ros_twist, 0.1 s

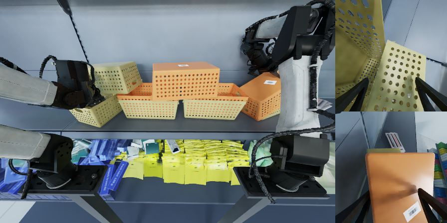R 423 -514 181, -7 -74 -67, -94 -17 29, 94. L 318 368 161, 86 47 -21, 5 34 94, 94. Camera -156 2 351, 83 2 -56, 1 -100 -1

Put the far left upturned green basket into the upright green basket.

right_twist: {linear: {x: -0.056, y: -0.015, z: 0.000}, angular: {x: -0.01, y: -0.04, z: 0.02}}
right_gripper: {position: 0.094}
left_twist: {linear: {x: 0.028, y: 0.035, z: -0.048}, angular: {x: -0.01, y: 0.06, z: 0.06}}
left_gripper: {position: 0.094}
